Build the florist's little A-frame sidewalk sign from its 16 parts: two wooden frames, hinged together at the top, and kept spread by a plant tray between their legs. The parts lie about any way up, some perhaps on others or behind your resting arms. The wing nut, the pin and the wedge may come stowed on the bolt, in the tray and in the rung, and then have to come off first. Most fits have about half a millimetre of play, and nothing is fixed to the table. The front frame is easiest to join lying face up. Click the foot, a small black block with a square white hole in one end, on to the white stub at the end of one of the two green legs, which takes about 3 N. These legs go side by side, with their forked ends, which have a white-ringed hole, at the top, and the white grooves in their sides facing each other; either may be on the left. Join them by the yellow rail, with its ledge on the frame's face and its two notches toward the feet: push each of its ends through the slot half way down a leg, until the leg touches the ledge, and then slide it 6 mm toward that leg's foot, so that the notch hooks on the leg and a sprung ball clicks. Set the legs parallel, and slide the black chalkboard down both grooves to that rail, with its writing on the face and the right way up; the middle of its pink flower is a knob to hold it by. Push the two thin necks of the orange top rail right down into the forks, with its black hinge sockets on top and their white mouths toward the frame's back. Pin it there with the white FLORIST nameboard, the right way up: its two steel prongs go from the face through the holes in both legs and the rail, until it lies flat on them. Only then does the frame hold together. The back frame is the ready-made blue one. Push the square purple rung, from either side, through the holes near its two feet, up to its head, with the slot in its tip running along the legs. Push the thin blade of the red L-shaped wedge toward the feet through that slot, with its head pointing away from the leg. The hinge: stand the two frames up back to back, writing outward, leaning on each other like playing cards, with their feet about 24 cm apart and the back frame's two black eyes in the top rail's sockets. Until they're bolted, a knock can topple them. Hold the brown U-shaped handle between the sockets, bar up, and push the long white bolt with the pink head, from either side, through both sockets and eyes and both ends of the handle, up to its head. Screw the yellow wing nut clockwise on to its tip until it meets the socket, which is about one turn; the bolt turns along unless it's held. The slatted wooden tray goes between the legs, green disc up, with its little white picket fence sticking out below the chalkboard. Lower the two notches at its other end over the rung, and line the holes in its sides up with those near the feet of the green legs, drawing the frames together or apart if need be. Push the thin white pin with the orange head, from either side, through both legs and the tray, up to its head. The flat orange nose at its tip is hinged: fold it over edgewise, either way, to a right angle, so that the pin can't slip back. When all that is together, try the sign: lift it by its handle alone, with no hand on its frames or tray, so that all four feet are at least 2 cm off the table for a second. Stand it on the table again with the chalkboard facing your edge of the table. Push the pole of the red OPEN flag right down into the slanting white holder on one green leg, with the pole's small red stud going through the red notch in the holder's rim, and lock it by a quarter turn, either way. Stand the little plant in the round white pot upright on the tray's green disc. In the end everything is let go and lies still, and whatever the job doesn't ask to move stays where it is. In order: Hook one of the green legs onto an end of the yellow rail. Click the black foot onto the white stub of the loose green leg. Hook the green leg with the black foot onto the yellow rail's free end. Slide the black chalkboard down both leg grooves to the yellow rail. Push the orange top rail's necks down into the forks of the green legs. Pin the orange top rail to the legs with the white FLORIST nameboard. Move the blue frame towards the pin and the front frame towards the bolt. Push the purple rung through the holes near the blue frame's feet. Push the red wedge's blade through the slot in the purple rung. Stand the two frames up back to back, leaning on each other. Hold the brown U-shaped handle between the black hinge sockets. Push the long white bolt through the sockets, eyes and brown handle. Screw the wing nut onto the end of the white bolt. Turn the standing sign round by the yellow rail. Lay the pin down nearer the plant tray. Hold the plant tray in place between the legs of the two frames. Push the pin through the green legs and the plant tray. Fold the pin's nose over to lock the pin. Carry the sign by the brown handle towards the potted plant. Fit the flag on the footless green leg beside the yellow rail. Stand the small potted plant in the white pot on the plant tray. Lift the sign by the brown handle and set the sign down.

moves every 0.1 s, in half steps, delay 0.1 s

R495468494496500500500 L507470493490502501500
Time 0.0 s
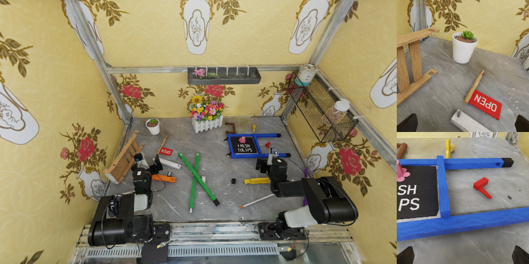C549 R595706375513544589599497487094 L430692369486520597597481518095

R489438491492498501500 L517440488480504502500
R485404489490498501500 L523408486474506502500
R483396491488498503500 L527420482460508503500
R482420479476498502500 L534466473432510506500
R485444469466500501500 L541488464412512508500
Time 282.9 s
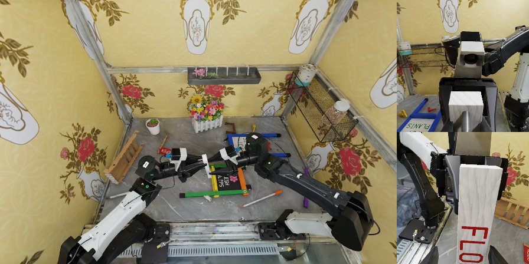C549 R506643327403512481479488597049 L504632328597484516517509402024

R495524514494508495500
R497524512494508495500
R497524512494508495500
R497522510494506495500
R499518506496504496500
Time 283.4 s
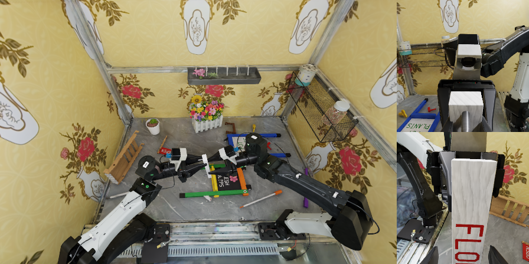C549 R506644329402513483481489598049 L504632328597484516517509402024

R498510504
hold
hold
hold
hold
R502498498500500500460
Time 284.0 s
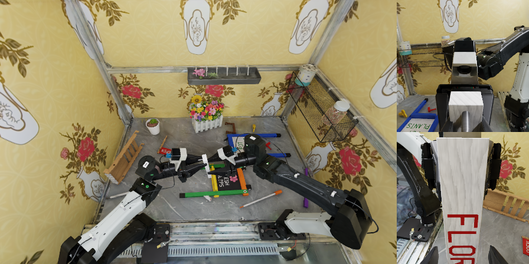C549 R505646330402514485483491598049 L504632328597484516517509402024

R500498498500500500460
R500498498500500500470
R502498500500500500476
R502498500500500500476
R500498500500500500476
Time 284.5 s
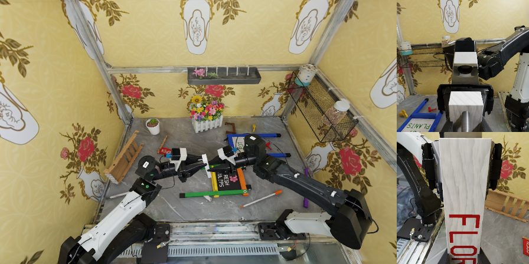C549 R505646329402514484483491598024 L504632328597484516518509402025

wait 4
L500500500500502500522
L500500500500502500522
L500500500500502500520
hold
hold
hold
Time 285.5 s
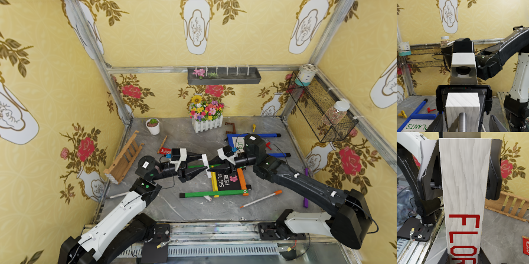C549 R505646330402514485483491598024 L504631328598484515517509402046

L486504499
L474506496
L463508495
L469504493
L475502492
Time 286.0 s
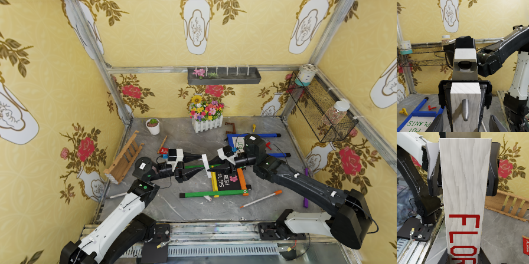C549 R505646330402514485483491598024 L501632328598484516517509402046

L479504494
L480506496
L480504496
L479504494
L480504496
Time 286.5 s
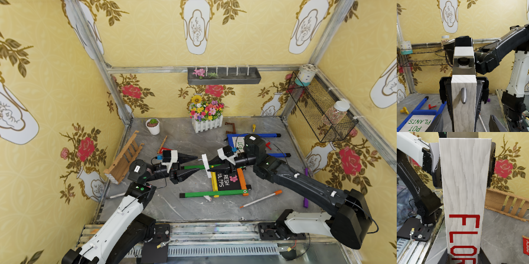C549 R505646330402514485483491598024 L497633327598484515516509402046

L486504497
L492502499
hold
hold
L496502502
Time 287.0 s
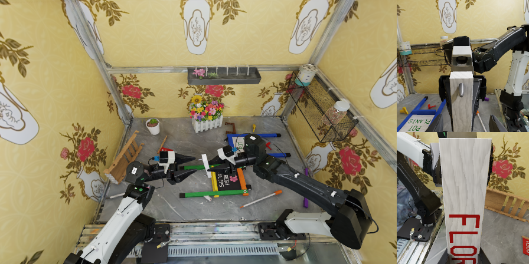C549 R505646330402514485483491598025 L495633326598484514515509402046

L498502502
hold
hold
L500504504
L500504504
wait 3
R509460509506510505490 L492480499500498500500
R516422523513522511490 L484460495502498500500
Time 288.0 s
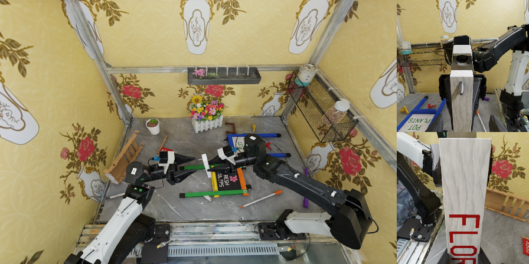C549 R505646330402514485483491598025 L494633326598484514516509402046

R529378532520534518490 L486424479518502494500
R539354537524542524490 L494392458533510489500
R541388551514546517490 L510368433550516480500
R538432567499550506490 L518354412564520470500
R528518594471554486490 L515346396571522462500
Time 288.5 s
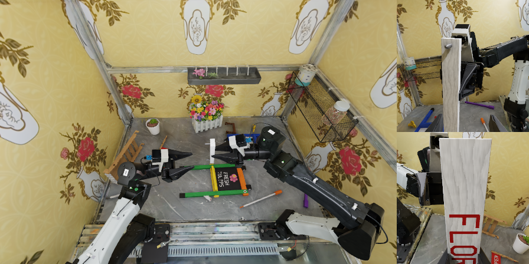C549 R510622333400502502501477597025 L493619321597477510515521403046

R522578611452556474490 L505344395572518454500
R524626618439558463490 L486344391569514444500
R529652620432560458490 L474346384567514438500
R541650603436558457490 L456352381560514433500
R550638586442554461490 L442358383556514427500
